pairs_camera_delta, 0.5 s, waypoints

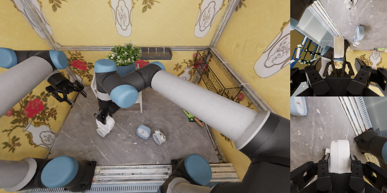R -194 114 557, -19 77 61, -46 47 -75, 37. L -348 14 568, 70 70 11, 40 -52 75, 70. Camera 799, 1 -65 -76

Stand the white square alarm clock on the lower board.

R: position x=+0 y=+0 z=+0 grip=-37 | L: position x=+63 y=+60 z=+22 rotation rx=-4.0 ry=+5.1 rz=-0.5 grip=+1
